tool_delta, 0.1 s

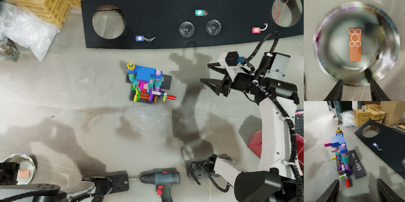R 192 533 274, -82 35 46, 49 1 87, 59. L -540 737 -71, -20 98 1, -4 -1 100, 43. Camera 829, 0 95 31, 100 0 0

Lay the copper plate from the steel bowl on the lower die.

R500500500500500500501 L508500516500503501501
